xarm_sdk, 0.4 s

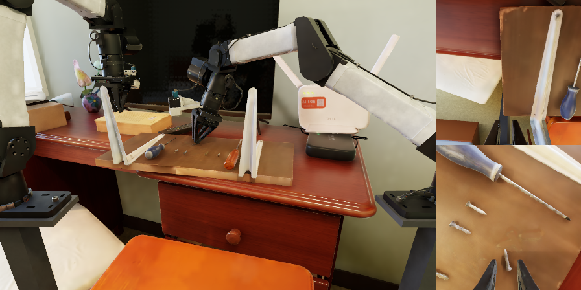R 311 81 43, -7 40 -91, 95 29 6, 25. L 319 303 132, -1 1 -100, -24 -97 -1, 15. Camera -408 1 289, 94 2 -35, 2 -100 -1
right.set_servo_cartesian([311.3, 81.3, 43.1, 176.5, -23.6, 108.5])
right.set_gripper_position(224)
left.set_servo_cartesian([319.0, 303.0, 131.9, -179.6, 0.5, -13.7])
left.set_gripper_position(130)

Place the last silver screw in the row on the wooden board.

right.set_servo_cartesian([309.1, 84.3, 36.0, 175.2, -24.2, 109.6])
right.set_gripper_position(222)
left.set_servo_cartesian([318.9, 302.9, 131.7, -179.6, 0.4, -13.7])
left.set_gripper_position(132)
